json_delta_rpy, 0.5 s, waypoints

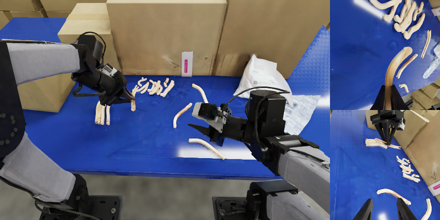R 221 -75 129, 48 80 -36, 85 -33 40, 37. L 326 128 97, 22 -54 -81, 32 -74 59, 9. Camera -75 3 562, 60 1 -80, 1 -100 -1

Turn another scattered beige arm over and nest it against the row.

{"right": {"position": {"x": -27.5, "y": -52.3, "z": -45.0}, "rotation": {"roll": -17.1, "pitch": 20.0, "yaw": -18.7}, "grip": 0.41}, "left": {"position": {"x": 14.1, "y": 76.7, "z": -33.5}, "rotation": {"roll": 37.3, "pitch": -5.1, "yaw": -7.8}, "grip": 0.00}}
